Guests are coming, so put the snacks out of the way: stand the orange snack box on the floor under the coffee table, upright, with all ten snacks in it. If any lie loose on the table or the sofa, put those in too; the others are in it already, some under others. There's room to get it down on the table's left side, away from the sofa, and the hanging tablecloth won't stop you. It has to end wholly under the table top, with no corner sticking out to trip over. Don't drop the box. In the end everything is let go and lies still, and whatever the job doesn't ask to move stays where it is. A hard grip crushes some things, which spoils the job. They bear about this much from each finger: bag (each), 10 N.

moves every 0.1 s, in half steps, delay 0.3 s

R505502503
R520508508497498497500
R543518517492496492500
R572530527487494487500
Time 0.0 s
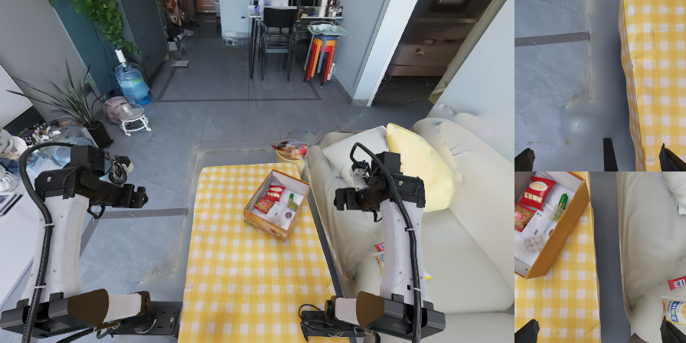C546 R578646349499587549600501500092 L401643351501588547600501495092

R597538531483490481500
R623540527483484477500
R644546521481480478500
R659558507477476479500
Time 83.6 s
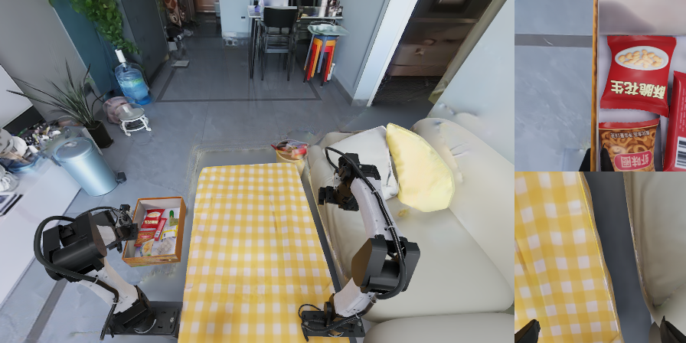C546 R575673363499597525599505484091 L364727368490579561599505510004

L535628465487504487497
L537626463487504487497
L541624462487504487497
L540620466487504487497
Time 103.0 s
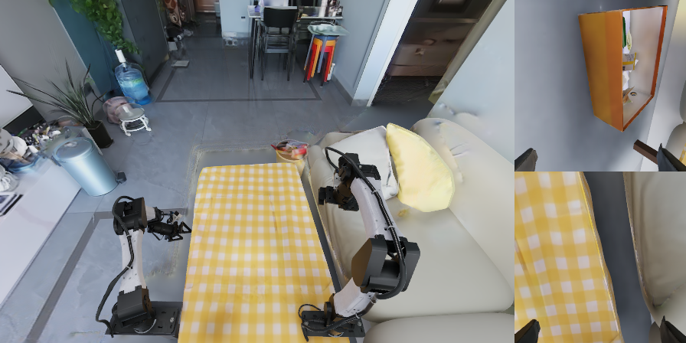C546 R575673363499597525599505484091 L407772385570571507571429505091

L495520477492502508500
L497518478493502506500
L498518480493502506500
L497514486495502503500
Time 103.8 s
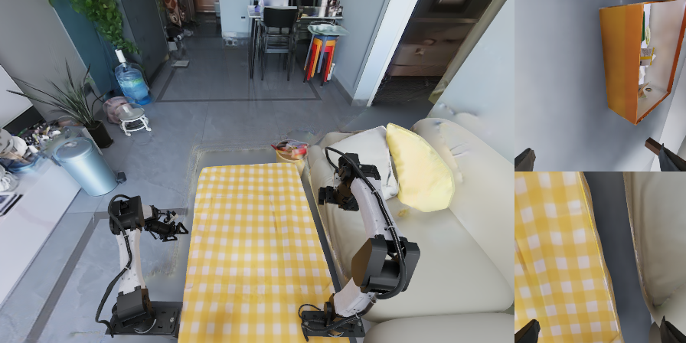C546 R575673363499597525599505484091 L403772383565576504576435505091

L503506493
L503506495
L501506496
L501506496
L501506496
L502506498
L503506497
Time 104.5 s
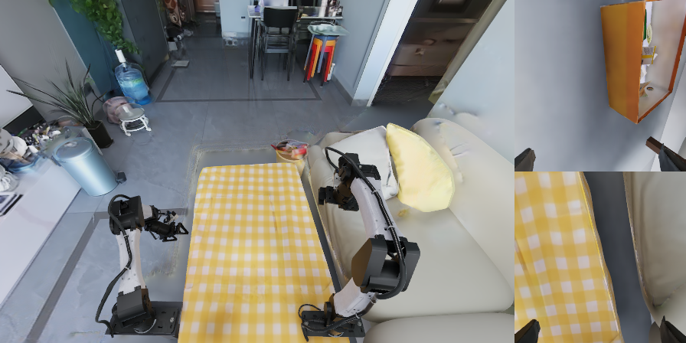C546 R575673363499597525599505484091 L403772383564576503576435505091

L502504498
hold
hold
hold
hold
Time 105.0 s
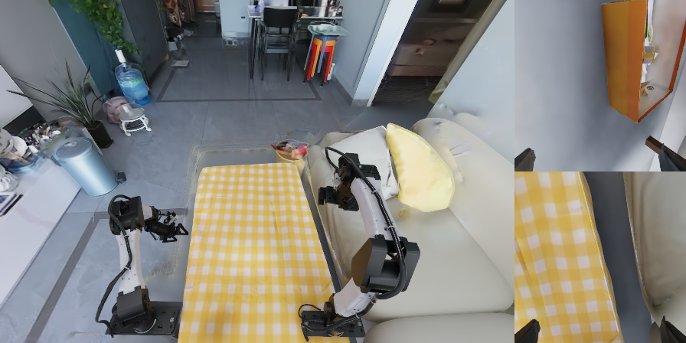C546 R575673363499597525599505484091 L403773382565576503576435506091

hold
hold
hold
hold
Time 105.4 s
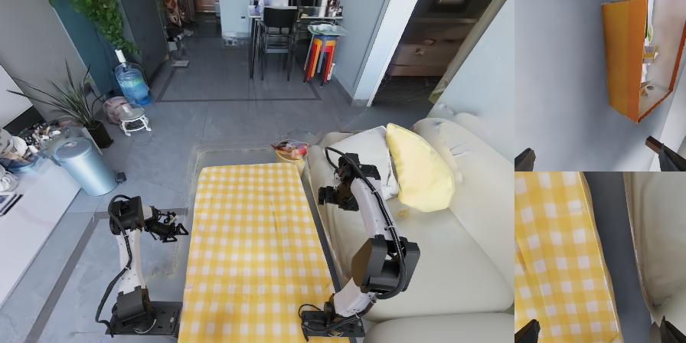C546 R575673363499597525599505484091 L403773382565576503576435506091

hold
hold
hold
hold
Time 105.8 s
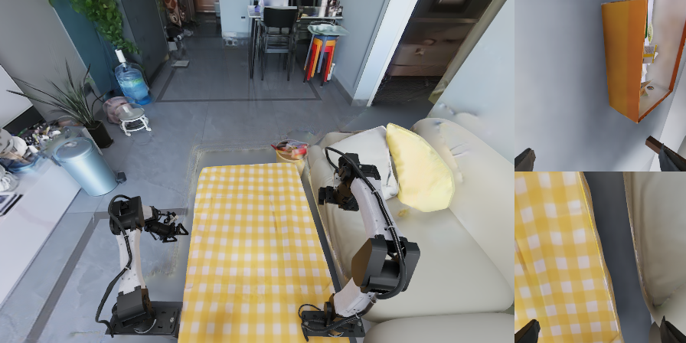C546 R575673363499597525599505484091 L403773382565576503576435506091

hold
hold
hold
hold
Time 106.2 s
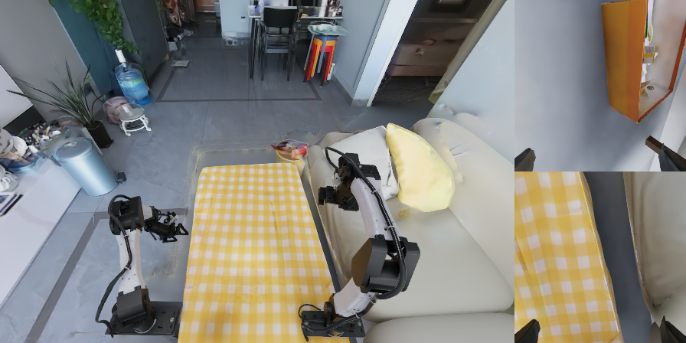C546 R575673363499597525599505484091 L403773382565576503576435506091

done
